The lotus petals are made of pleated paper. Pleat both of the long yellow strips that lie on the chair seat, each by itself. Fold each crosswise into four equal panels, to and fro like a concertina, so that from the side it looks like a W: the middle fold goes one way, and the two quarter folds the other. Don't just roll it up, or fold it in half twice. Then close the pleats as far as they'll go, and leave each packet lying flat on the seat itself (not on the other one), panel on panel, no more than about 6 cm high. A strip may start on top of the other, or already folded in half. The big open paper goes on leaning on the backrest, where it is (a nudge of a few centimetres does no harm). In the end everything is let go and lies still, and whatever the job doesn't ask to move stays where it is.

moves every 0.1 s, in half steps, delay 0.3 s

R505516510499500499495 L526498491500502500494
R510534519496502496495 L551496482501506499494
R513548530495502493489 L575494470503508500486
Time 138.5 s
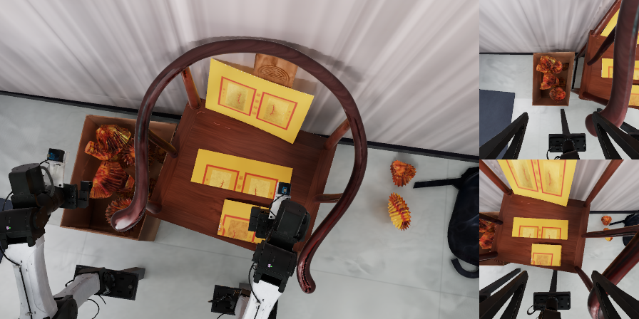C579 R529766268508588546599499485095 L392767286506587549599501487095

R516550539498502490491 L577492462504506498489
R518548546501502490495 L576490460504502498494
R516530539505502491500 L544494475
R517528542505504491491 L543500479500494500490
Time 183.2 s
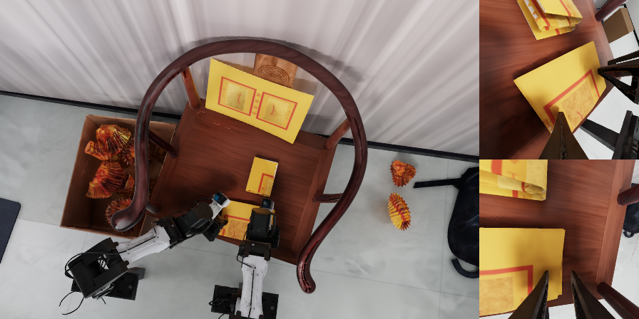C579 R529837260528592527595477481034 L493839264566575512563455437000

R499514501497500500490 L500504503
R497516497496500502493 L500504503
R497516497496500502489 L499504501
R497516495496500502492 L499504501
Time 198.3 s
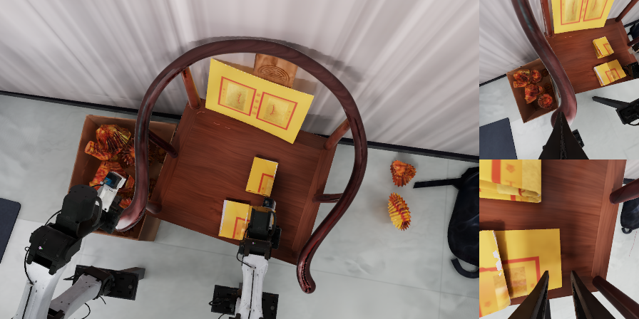C579 R529834260529593524595476478034 L424767275527584547586501448000

R500496503
hold
hold
hold
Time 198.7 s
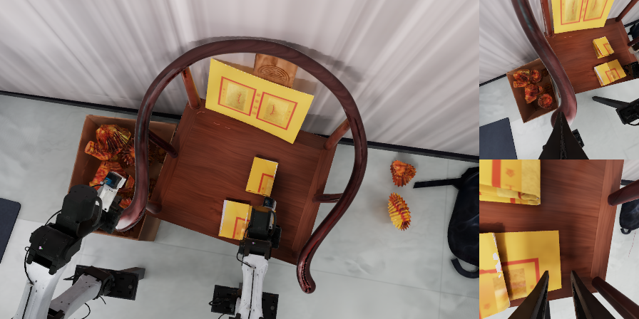C579 R530833260530592524594475478034 L424767275527584547586501448000

R506512503501496499500
R511522502501494499500
R513530504500492497500
R512524505500494497500
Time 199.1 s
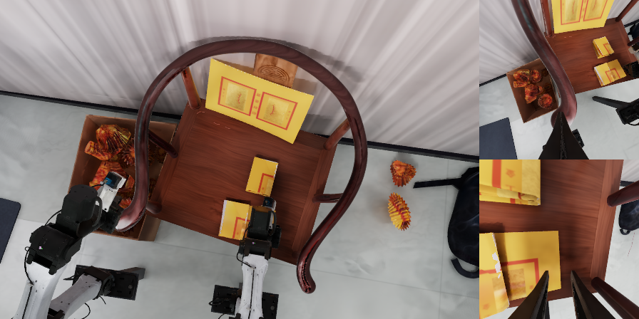C579 R530833260530592525595475479034 L424767275527584547586501448000

R503520508
R502518507
R502520504
R500522503
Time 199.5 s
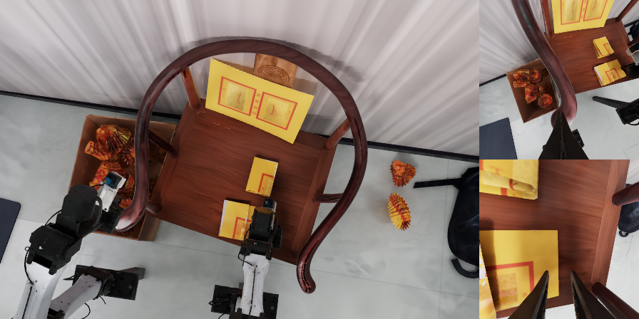C579 R531837260531592525595473483034 L424767275527584547586501448000

R502520504
R502516504
R500512503500500503494
R500512500500500503494
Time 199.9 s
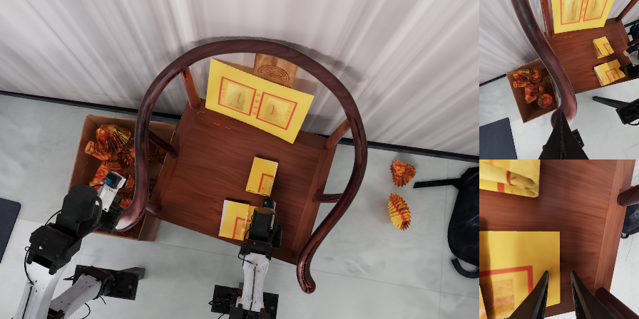C579 R531840260531591526595473483034 L424767275527584547586501448000

R500512497497500503490
R498510496497500503493
R500510494497502503489
R498510493497502503492
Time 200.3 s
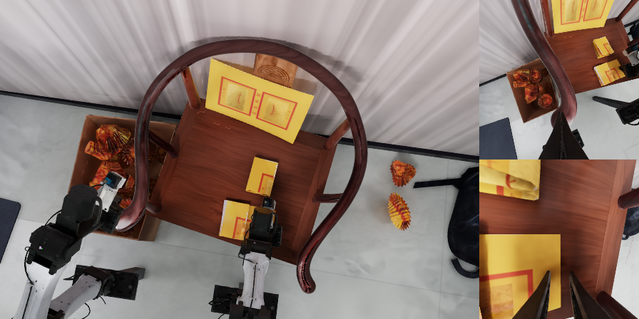C579 R532841261531591527595472483025 L424767275527584547586501448000

R498510493497502503482
R498508493497500503485
R498506493497500503492
R497506495497500503492
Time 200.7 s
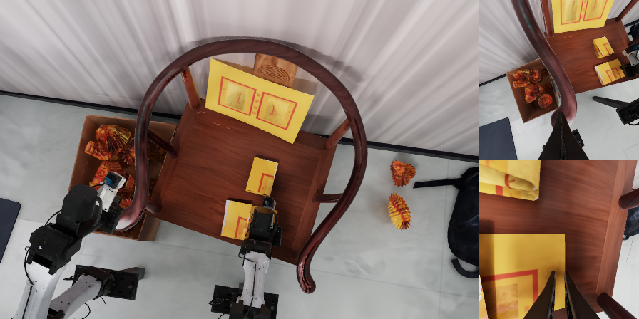C579 R532841262531591527595473483009 L424767275527584547586501448000

R497504495497500500492
R497504495
R497504495
R497504495
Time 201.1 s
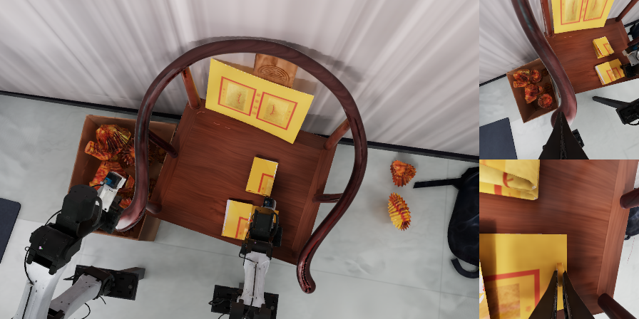C579 R532841261531591527595473483008 L424767275527584547586501448000

R497504495
R498504493
R500504494
R500504494
R500504494
R503472494497502492492
R507438495495502482492
R511400497496502486492
R517370505503502494492
R509348516509506505492
R495346514509506514492
R475358510507506522493
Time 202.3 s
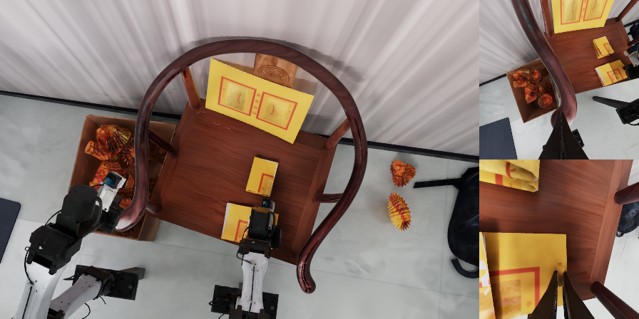C579 R532833260534591523594469485008 L424767275527584547586501448000

R462370506507508525493
R445386507506510524493
R430400512507510519493
R431430514505508512493
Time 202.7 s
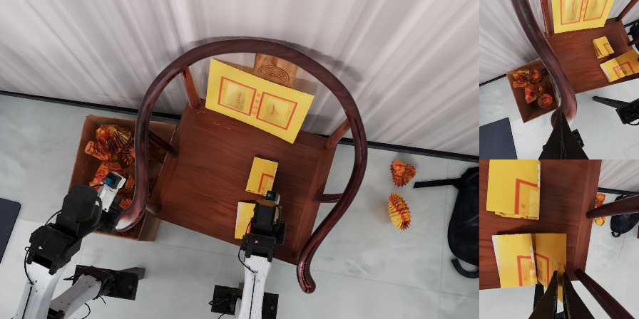C579 R531812263529593525595476480008 L424767275527584547586501448000

R448454510505510507492
R466466508504510501492
R478466513507510498493
R484462518511508497492
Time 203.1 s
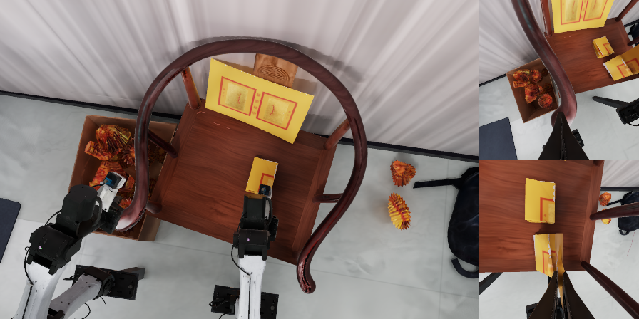C579 R521803265522595524596483478008 L424767275527584547586501448000

R487460521512506495492
R487460521512504495492
R488460522512504495492
R490462520512504495492
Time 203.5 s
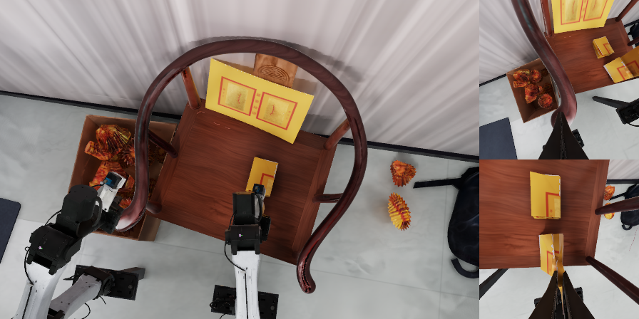C579 R517803265523595520595482476008 L424767275527584547586501448000

R495464520514502496492
R500466518514502496492
R502466518514502496493
R502466518514502496492
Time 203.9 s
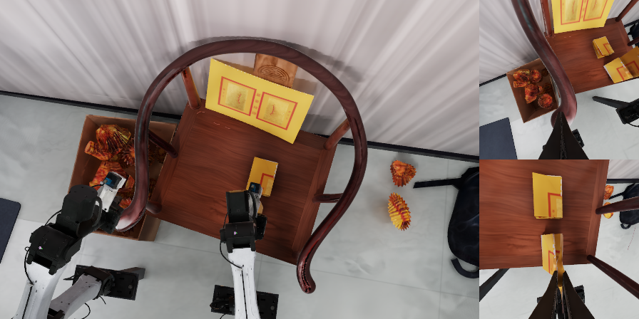C579 R515802265524595519595481475008 L424767275527584547586501448000

R501466520514500496492
R501466520514500499493
R501470517513500498492
R501480511508500500492
